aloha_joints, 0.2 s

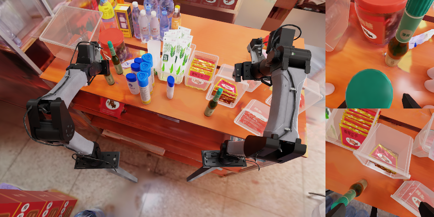R joints -13 75 98 -83 -6 -13, 274 -350 306, 49 1 -87, 3 -100 0, 92. L joints -3 89 68 -22 -2 -3, 442 296 175, 72 0 -69, 1 -100 0, 59. Camera -158 -9 859, 45 -1 -89, -1 -100 0
[-0.056, 1.555, 1.181, -0.381, -0.035, -0.049, 0.64, -0.221, 1.314, 1.706, -1.457, -0.104, -0.221, 1.00]

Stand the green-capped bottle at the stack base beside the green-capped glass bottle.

[-0.042, 1.630, 1.224, -0.298, -0.018, -0.039, 0.64, -0.221, 1.314, 1.706, -1.457, -0.104, -0.221, 1.00]
